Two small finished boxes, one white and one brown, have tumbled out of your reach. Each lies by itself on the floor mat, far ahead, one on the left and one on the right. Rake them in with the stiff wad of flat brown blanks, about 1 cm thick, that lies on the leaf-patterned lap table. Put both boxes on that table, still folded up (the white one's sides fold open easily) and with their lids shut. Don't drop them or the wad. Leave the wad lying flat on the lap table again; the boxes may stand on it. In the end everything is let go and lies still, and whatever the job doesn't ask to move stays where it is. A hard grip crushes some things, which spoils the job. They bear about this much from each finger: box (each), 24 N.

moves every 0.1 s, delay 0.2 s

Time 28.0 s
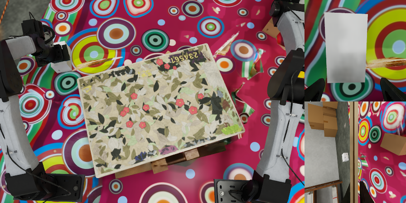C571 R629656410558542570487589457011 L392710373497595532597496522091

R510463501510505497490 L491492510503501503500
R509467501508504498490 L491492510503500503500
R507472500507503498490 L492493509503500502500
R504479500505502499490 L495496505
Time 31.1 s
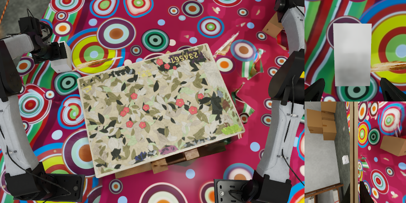C571 R630654408559546566482588456011 L389709375493594534598499521091

R494573482485501505490
R491557473487501504490
R488543464487501504490
R484524454489501503490
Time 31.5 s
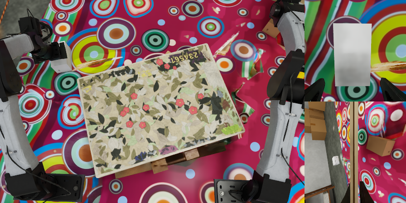C571 R629667404557555561478582447011 L389709375493594534598499521091

R482504451491501502490
R479504449491501501490
R476507449491501501490
R475513447491501501490
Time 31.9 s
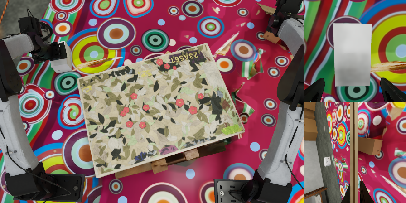C571 R625670391555562556475576440011 L389709375493594534598499521091

R476517445489501502490
R478519443489502501490
R479518443489502501490
R479518442488502501490
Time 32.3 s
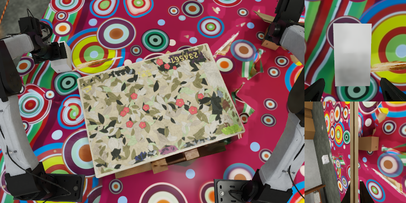C571 R618664377553565555474574438011 L389709375493594534598499521091

R480518443488502501490
R480519441488502501490
R480520440487503500490
R480522439486503500490
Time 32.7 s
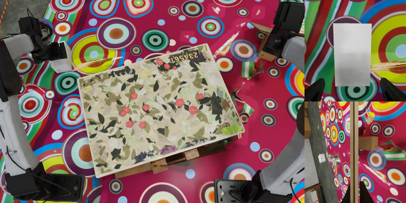C571 R611660362550568553473571435011 L389709375493594534598499521091

R481523440486503500490
R486523446487503499490
R490523453489503498490
R498518471494503496490
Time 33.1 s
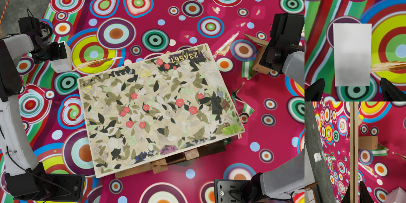C571 R604657347548572550471567432011 L389709375493594534598499521091

R504514485498503494490
R510504501505503490490
R514496510509503488490
R515493508508504487490
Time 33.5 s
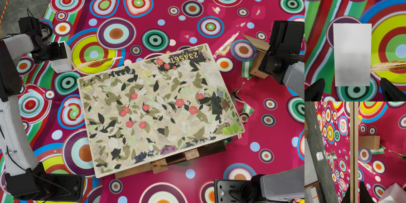C571 R602653344548569554471571436011 L389709375493594534598499521091

R515497503505504487490
R513508496499504489490
R511517492495504492490
R508525489491503494490
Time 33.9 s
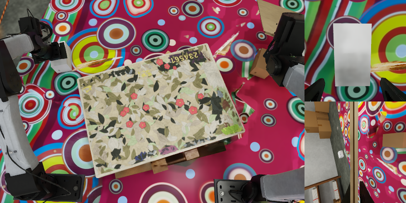C571 R605641352555549568477587456011 L389709375493594534598499521091

R507528489491503495490
R505529489490503496490
R505529489490503497490
R505530489490503497490
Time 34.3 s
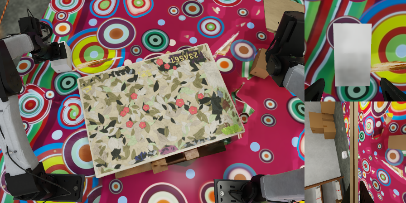C571 R606639353557546569480588458011 L389709375493594534598499521091

R505530489490503497490
R505528490491502497490
R504523493493502498490
R502518497495501499490
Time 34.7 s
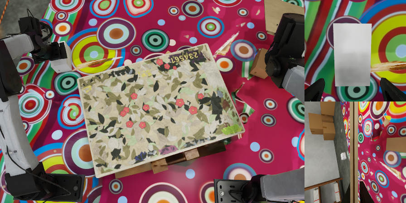C571 R606641351558547567480588456011 L389709375493594534598499521091

R500512500497500500490
R500507500
R500502500
hold
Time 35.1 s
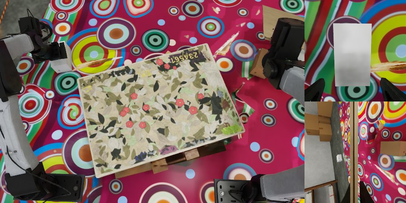C571 R607646350560549563481585452011 L389709375493594534598499521091

hold
hold
hold
hold
hold
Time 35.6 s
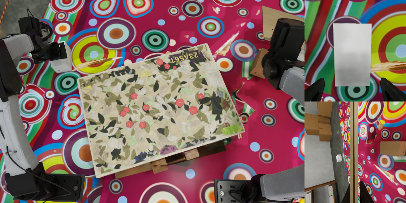C571 R607646350560549563481585451011 L389709375493594534598499521091

R495493498501495500490
R490486496501491500490
R480469491503480500490
R471447488507472500490
R463433486510465500490
R460432486511462500490
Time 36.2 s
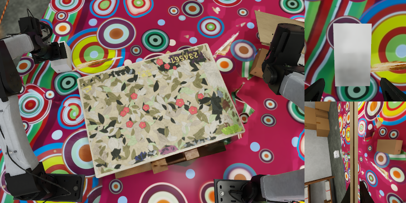C571 R604646347553551568486584448011 L389709375493594534598499521091

R457443484508459500490
R453454483506457501490
R449464482506456502490
R446467482507454503490
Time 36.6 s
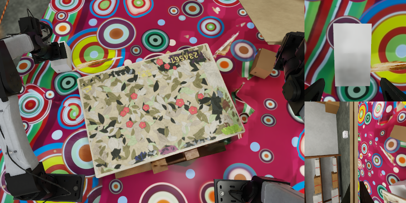C571 R595627341528544585502589454011 L389709375493594534598499521091

R443469480507453503490
R442469478508452504490
R440468476509451504490
R440464474510451505490
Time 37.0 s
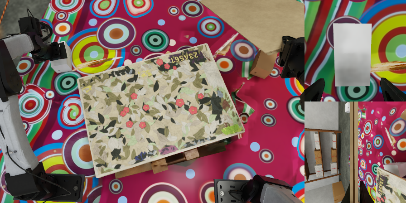C571 R585622335496544590515589457011 L389709375493594534598499521091

R440462472511450505490
R441457473513450506490
R443455474515449506490
R445461473515449507490
